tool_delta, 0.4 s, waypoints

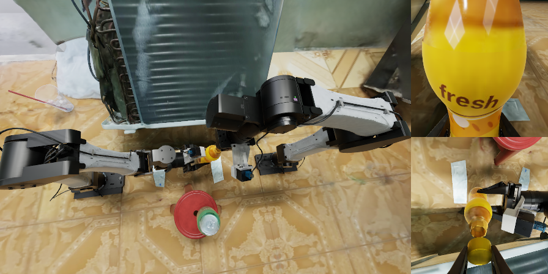R 86 446 130, -22 98 -3, -96 -22 -16, 28. L 42 604 124, 93 32 18, 18 3 -98, 52. Camera 696, 7 94 33, 100 -7 0

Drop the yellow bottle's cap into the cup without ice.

R499499492502500501472 L499499500500499500460
